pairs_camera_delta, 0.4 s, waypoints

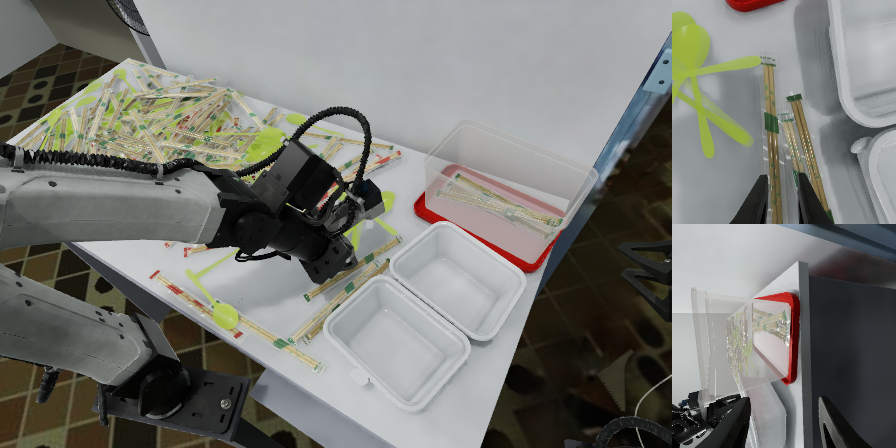R 404 53 548, -46 -31 83, 46 72 52, 49. L 17 52 619, 55 31 77, 49 63 -60, 20. Camera 583, -10 -59 -80

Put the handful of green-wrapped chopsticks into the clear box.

R: rotation rx=+0.0 ry=-0.1 rz=+0.0 grip=+1 | L: position x=+3 y=+6 z=+23 rotation rx=+4.6 ry=-0.2 rz=-4.3 grip=-1
